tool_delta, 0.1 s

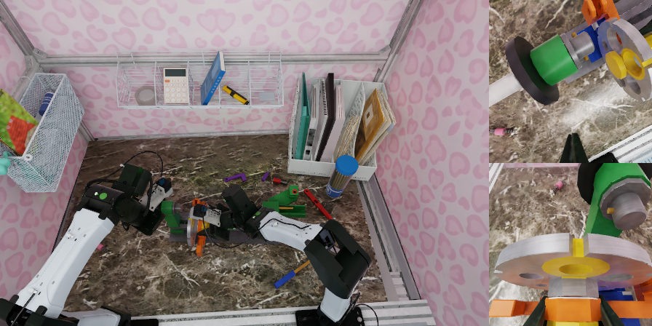R -138 862 354, -84 54 4, 3 -1 100, 42. L -258 772 334, 13 96 23, 85 0 -52, 0. Camera 979, 0 82 57, 100 0 0

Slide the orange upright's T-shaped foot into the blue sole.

R501504501502500500458 L500500500500500500500
